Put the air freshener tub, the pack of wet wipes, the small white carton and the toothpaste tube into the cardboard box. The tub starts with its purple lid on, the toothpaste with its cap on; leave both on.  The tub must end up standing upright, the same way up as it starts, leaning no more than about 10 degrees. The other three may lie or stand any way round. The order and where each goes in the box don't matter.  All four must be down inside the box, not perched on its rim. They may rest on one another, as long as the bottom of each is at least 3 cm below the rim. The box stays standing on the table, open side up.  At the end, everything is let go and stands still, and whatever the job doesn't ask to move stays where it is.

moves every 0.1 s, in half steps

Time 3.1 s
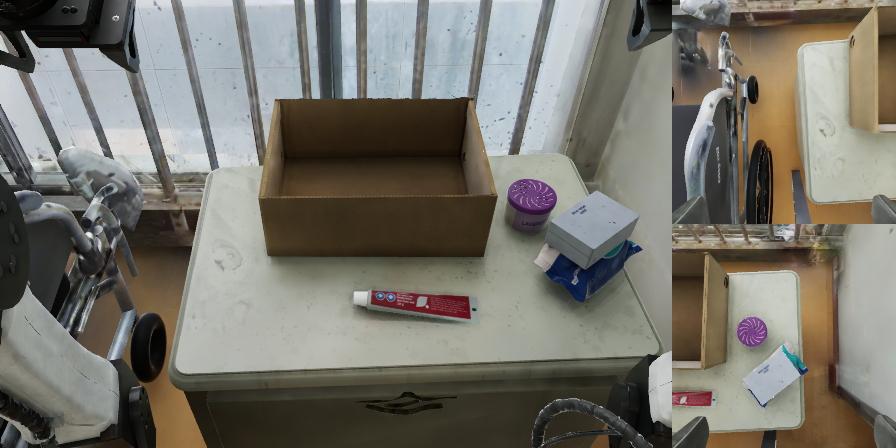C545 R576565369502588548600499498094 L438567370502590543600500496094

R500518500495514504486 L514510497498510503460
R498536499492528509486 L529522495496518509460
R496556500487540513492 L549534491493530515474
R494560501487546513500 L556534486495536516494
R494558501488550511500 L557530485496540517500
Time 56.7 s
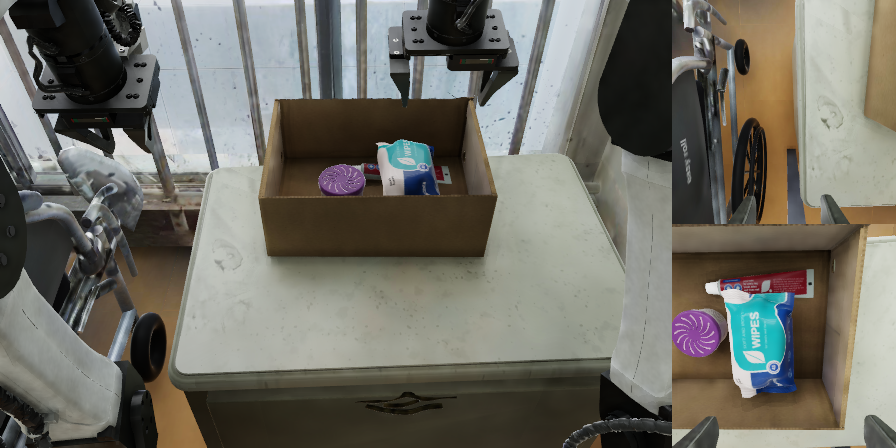C545 R527593390500599516600500497083 L443592371501597526600500499037

R499506502
R499506502
R499506502
R499506502
R499506502
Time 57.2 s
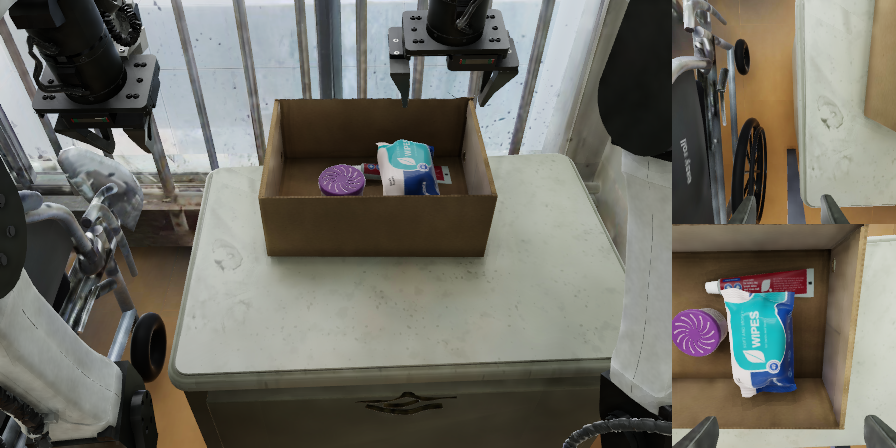C545 R527593390500599516600500497083 L443592371501597526600500499037

R499506502
R499506502
R499506502
R499504502
R499504502
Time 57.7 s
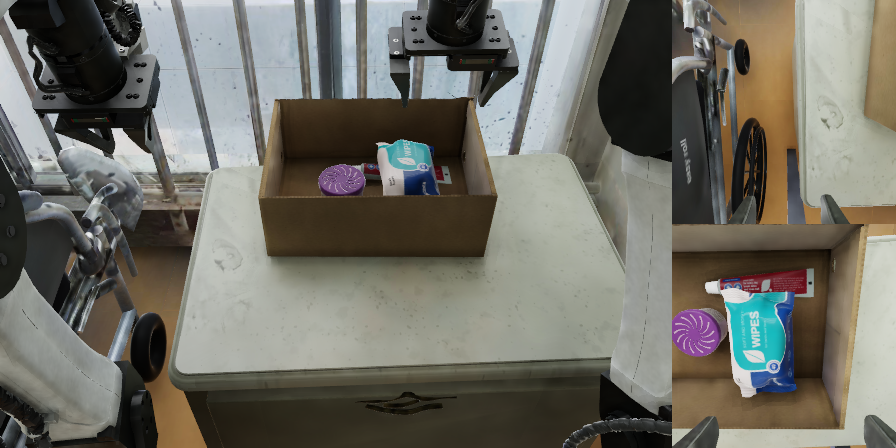C545 R527593390500599516600500497083 L443592371501597526600500499037

R499504502
R499504502
R499504502
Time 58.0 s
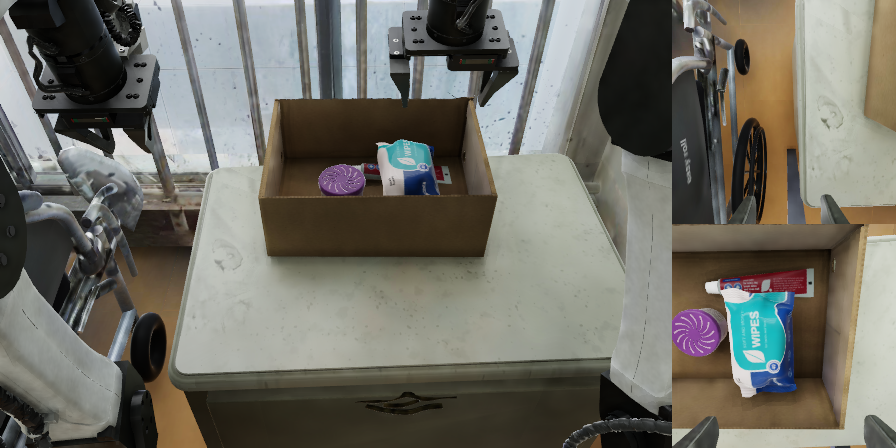C545 R527593390500599516600500497083 L443592371501597526600500499037

R499504502
R499504502
R499504502
R499504502
R500504500
R500504500
done
